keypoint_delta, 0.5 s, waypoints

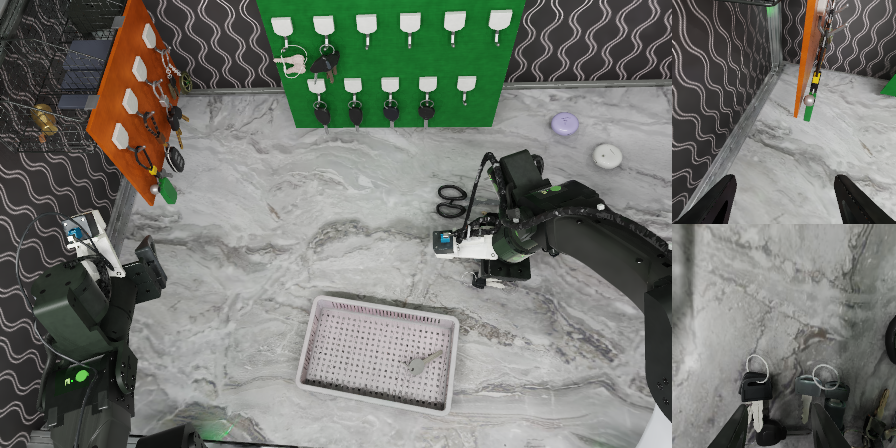R 152 822 336, -26 96 11, 6 -10 99, 42. L -380 651 308, -22 44 87, 97 0 24, 67. Camera 868, -10 89 45, 99 11 0

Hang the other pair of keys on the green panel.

R502502493499499482499505492 L500500500495500499504500501
